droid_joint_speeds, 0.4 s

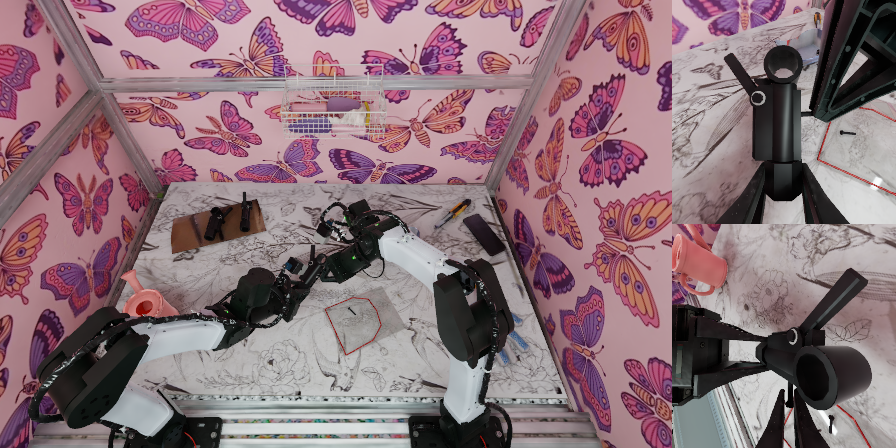R joints 28 107 81 -43 -35 -6, 327 -23 115, -2 65 -76, 64 -57 -51, 7. L joints -39 89 34 22 3 2, 311 39 86, 62 -57 -54, -68 -74 1, 30. Camera -116 -51 884, 62 0 -78, 0 -100 -1

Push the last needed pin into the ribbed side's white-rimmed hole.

[0.00, 0.01, 0.01, -0.01, 0.00, -0.01, 1.00, -0.01, 0.00, 0.00, 0.00, 0.02, 0.00, 1.00]
